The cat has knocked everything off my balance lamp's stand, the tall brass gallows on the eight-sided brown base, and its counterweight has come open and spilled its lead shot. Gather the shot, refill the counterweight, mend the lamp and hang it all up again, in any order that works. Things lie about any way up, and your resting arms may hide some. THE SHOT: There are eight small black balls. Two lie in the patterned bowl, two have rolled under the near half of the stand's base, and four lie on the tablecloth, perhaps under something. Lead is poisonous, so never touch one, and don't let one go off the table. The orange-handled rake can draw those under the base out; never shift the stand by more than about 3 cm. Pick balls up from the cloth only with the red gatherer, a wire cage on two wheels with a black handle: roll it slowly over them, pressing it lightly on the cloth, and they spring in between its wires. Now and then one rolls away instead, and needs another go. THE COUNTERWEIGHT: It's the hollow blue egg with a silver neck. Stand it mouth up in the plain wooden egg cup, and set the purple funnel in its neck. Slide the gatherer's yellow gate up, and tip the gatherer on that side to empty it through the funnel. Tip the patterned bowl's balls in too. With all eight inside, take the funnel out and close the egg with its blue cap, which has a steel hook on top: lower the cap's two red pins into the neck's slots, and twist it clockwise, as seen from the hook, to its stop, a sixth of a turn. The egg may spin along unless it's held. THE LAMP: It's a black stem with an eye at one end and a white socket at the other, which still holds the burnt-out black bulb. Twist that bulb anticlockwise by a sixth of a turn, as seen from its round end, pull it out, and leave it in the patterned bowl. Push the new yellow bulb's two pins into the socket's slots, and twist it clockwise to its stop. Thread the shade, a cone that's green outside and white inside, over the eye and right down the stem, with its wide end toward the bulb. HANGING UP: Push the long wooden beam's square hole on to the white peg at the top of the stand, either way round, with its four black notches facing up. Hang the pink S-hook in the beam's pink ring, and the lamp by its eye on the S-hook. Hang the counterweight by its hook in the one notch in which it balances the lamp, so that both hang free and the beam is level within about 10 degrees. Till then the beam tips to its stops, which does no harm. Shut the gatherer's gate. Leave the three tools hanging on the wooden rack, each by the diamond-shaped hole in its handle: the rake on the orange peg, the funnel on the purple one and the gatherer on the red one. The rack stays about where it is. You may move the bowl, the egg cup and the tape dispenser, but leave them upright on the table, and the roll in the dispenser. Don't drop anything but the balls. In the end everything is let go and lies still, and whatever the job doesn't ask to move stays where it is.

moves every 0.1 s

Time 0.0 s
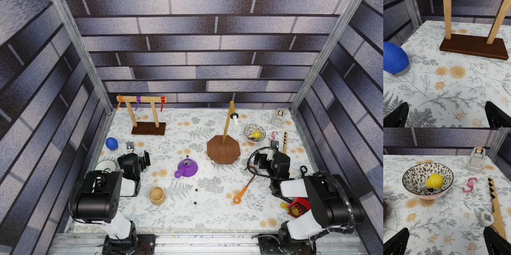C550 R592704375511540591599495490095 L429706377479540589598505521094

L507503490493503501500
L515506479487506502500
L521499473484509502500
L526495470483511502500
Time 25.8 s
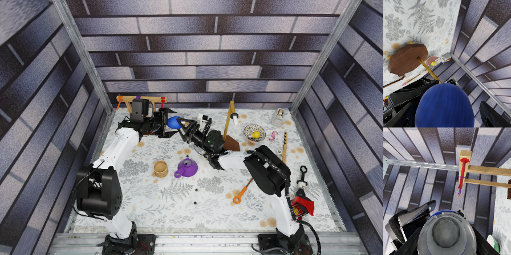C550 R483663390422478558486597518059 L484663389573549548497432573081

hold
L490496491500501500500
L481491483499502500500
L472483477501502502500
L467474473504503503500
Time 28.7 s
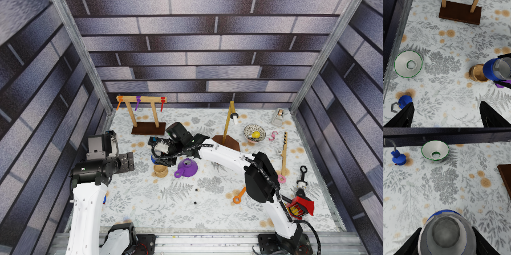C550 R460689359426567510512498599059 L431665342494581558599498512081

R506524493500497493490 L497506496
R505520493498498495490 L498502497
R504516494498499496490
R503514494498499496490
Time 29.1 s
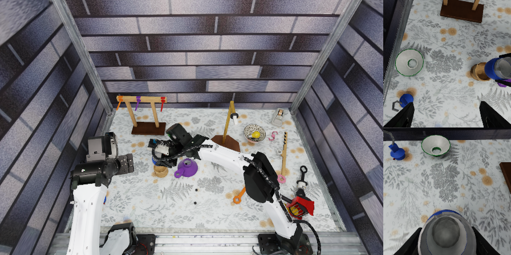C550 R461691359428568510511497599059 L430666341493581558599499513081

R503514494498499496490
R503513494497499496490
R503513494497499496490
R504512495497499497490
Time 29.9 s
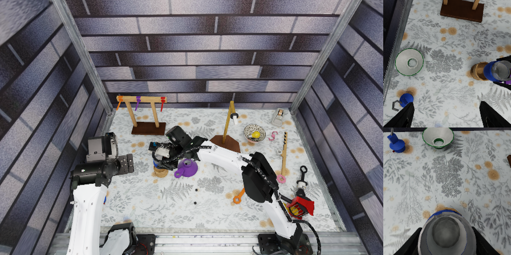C550 R462695357430571508510498600059 L430666341493582557599499513081

R499497500
R499497500
R498497500
R498497500
R498497501
R499497501
R499497501
R499497500
R499497501
R499497501
R499497501
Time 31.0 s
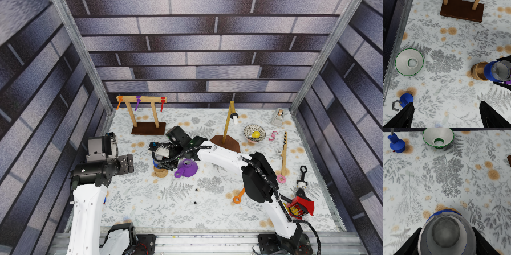C550 R462694357430571508510498600059 L430666341493582557599499513081

R499498500
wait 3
R498509502
R496517503501500501490
R495524504
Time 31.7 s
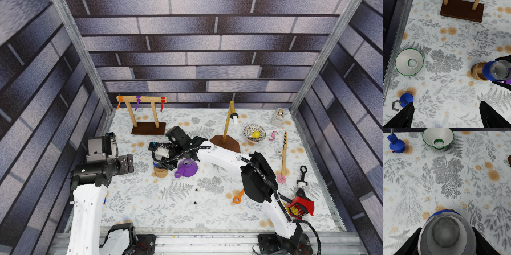C550 R461696358430571508509498600059 L430666341493582557599499513081

R496529504
R498528502
R500524501
R501519500
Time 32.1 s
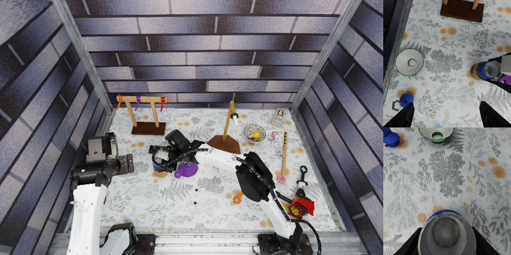C550 R460702358430571508509498600059 L430666341493582557599499513081

R501517500
R501514500
R502512500
R502510500
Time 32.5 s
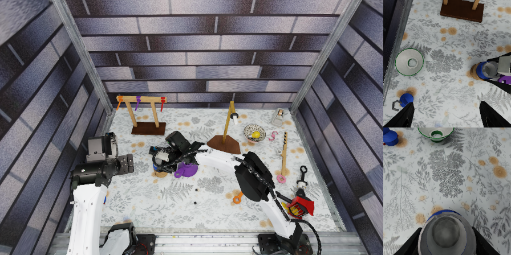C550 R460704358429570509509497600059 L430666341493582557599499513081

R502510499
R503510499
R503510499
R503508499
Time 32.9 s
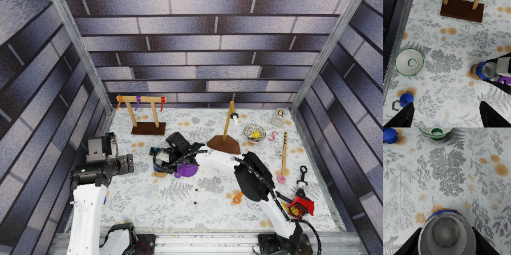C550 R461705358429570508509497600059 L430666341493582557599499513081

R501504500
hold
hold
hold
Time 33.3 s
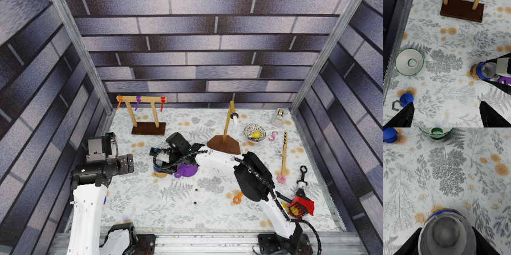C550 R461706358429570509509497600059 L430666341493582557599499513081

hold
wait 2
R501501500499500499528
R501501500499500499528
R501501500499500499525
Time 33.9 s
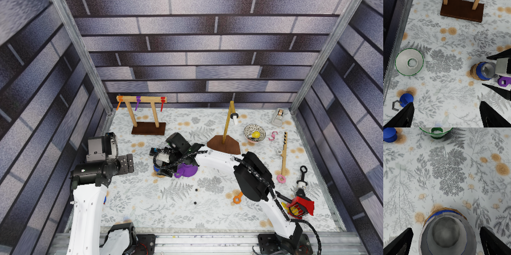C550 R461706358429570509509497600085 L430666341493582557599499513081

R501500501
R501500500
R500500500
R510489498
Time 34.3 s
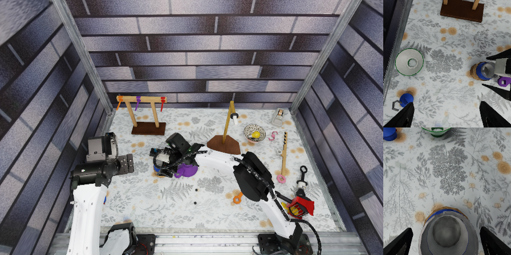C550 R461707358430571508509498600086 L430666341493582557599499513081

R520479497
R527474496497502498500
R532467496495506498500
R531460504490517495500
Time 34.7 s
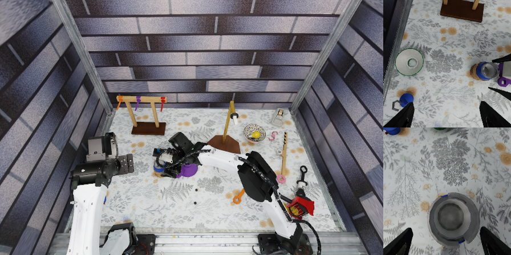C550 R466705356433574506511502599086 L430666341493582557599499513081

R532462506485527492500
R532467505481533488500
R535469504480537486500
R538472501481538484496
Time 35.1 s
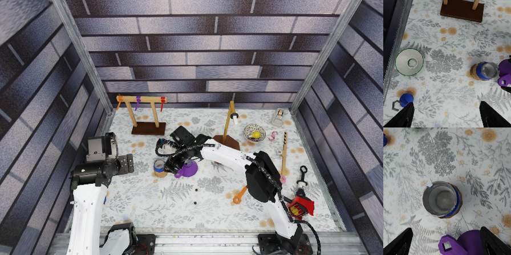C550 R473698357443582508537517591085 L430666341493582557599499513081

R541477497481539483500
R543479495483541482494
R544480493485541481500
R545482494488542481494
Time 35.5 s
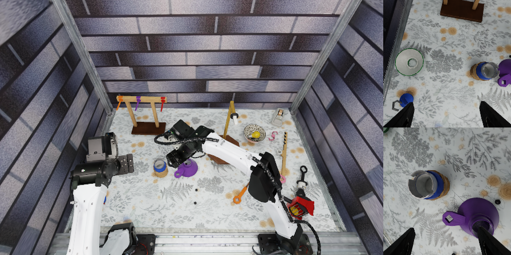C550 R482690357459590512570523568079 L430666341493582557599499513081

R544485494490543481500
R542494494492543480494
R539500495494543480500
R533507500498542481500
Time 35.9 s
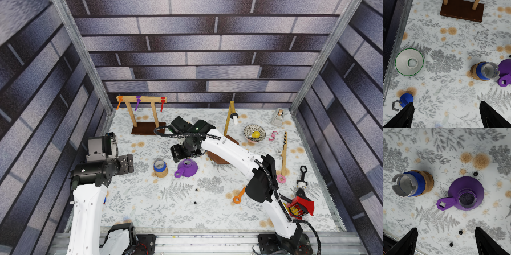C550 R489686357476596517592516535073 L430666341493582557599499513081

R528510503502542482500
R521514505504534485500
R516516504505525487500
R515519505504516490500
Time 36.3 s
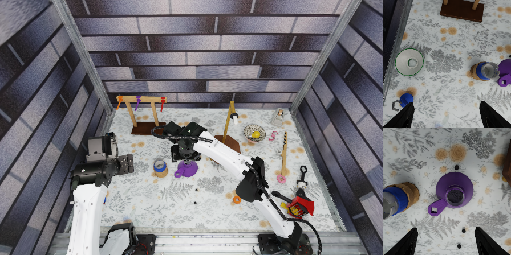C550 R492690357493597522600506507073 L430666341493582557599499513081

R513520508504510492500
R511514507504507494500
R509508506504505496500
R507501506505504497500
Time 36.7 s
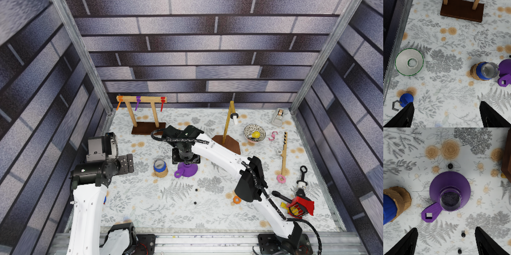C550 R493696358497598522600502502073 L430666341493582557599499513081

R508499506504503497500
R508496505504502497500
R509496505504502497500
R508496503504502497500
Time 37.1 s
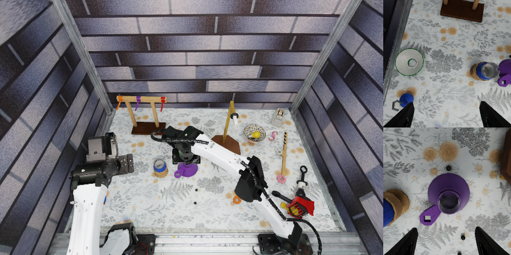C550 R494697358499597523600500501073 L430666341493582557599499513081

R506495502503502498500
R503492502
R501491501
R500491500
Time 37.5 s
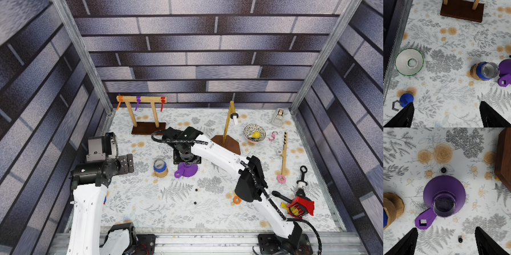C550 R495697359502597525600498500073 L430666341493582557599499513081

R499492500
R499495499
hold
hold
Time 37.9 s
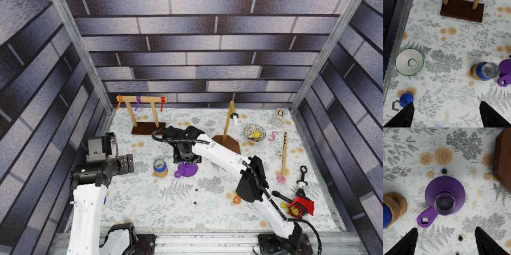C550 R495695359501597526600500499073 L430666341493582557599499513081

hold
R496509504500498502500
R493518508500497503500
R494531510499497502500
R493538511499497502500
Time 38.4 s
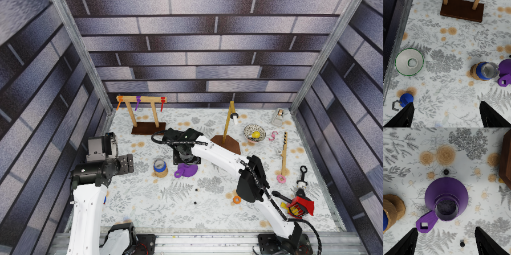C550 R494700360500596526600500501073 L430666341493582557599499513081

R496537509498498501500
R499535508497498500500
R499525506497499500500
R499521503497498500500
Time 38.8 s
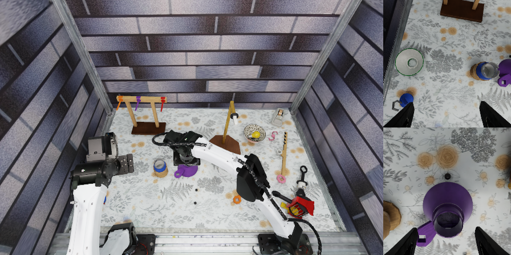C550 R494705362499596527600501501073 L430666341493582557599499513081

R500520501496498499493
R501520499496498498493
R502519499496499498491
R502519499496499498494
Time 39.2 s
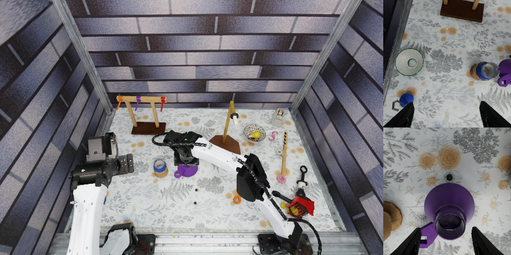C550 R493706362498596527600502502063 L430666341493582557599499513081

R502519499496499498492
R502517499496499498494
R502513499497499498492
R501506499499500499494
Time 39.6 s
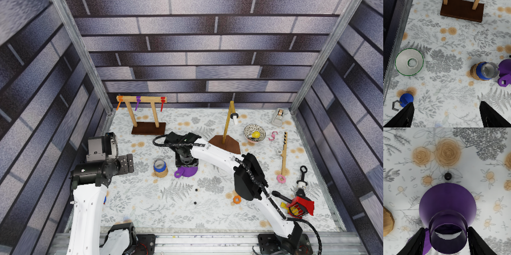C550 R494710362499597524600500502053 L430666341493582557599499513081

R500497500501500500460
R500491501503501501460
R499490502503501501460
R500491502503501501460
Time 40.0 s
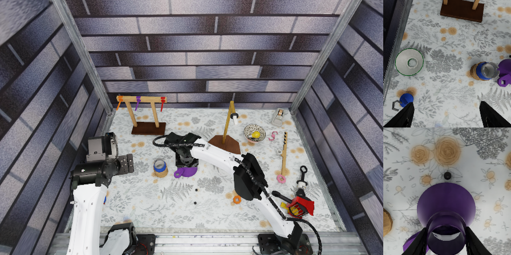C550 R494711362499597523600500503047 L430666341493582557599499513081

R499490502503501501460
R499491501
R499490501
R499491502
R500491502
R500491502
R500491502
R500491502
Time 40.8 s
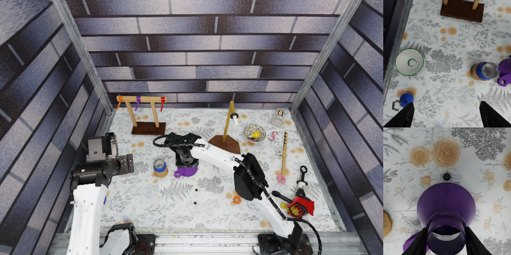C550 R494711363500597524600500502047 L430666341493582557599499513081

R500492502
R500492501
R499493500
R499495500
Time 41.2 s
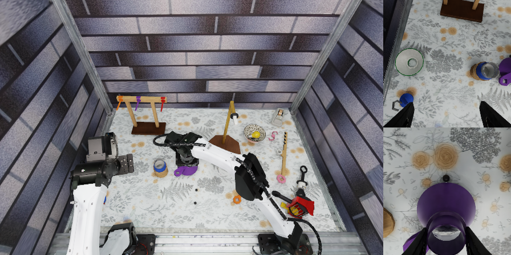C550 R494709363499597526600500501047 L430666341493582557599499513081

hold
hold
hold
R499501499499500500524
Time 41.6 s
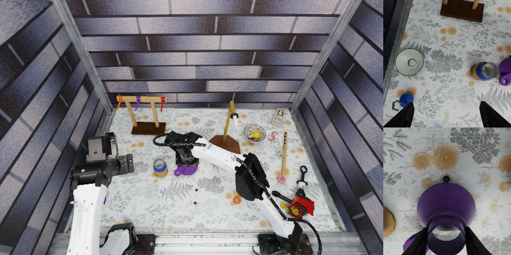C550 R494708363499597526600500501048 L430666341493582557599499513081

R499500500499500500524
R500489495499500500521
R502479490498500499500
R504470487
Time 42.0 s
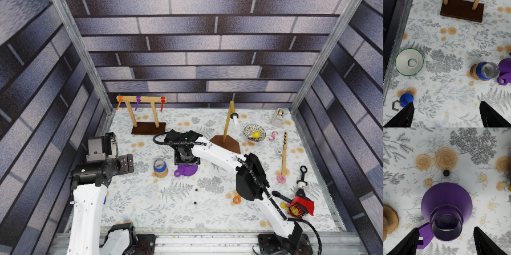C550 R494705363499596526600501501070 L430666341493582557599499513081

R505463485
R502468486
R501475487499499499500
R502488490
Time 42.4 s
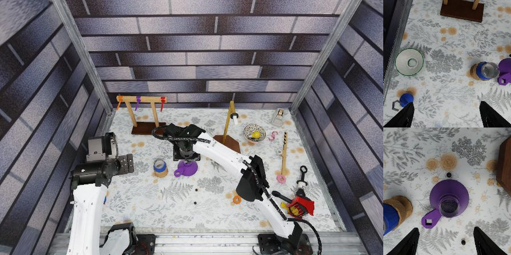C550 R494694361497596528600503501070 L430666341493582557599499513081

R504500491498499497500
R503503494498499497500
R501502495
R501502496
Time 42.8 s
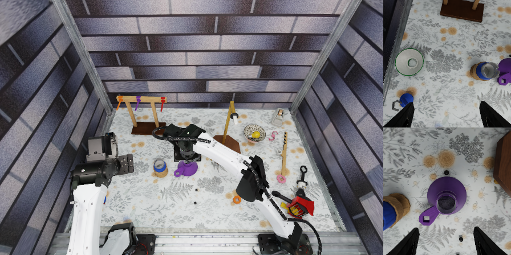C550 R495694360498596526600501501070 L430666341493582557599499513081

R500502497
R499502497
R499502498
R499502499
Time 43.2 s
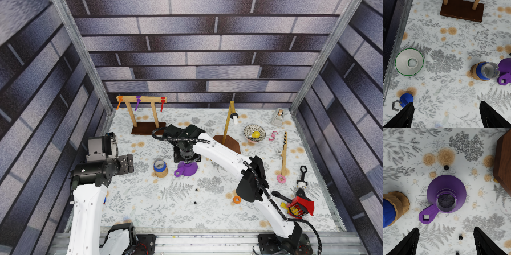C550 R495693360499597526600501501070 L430666341493582557599499513081

R499502500
R500503501
R500503501
R500503500
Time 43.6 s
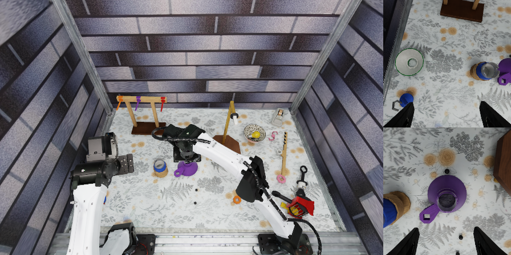C550 R494693360498597526600501502070 L430666341493582557599499513081

R500504500
R500504500
R500504500
R500504500
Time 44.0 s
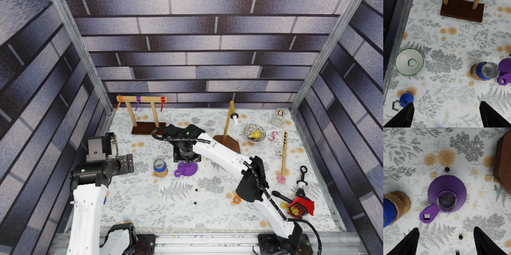C550 R494693360498597526600501502070 L430666341493582557599499513081

R500503500
R500503500
R500503500
R500503500
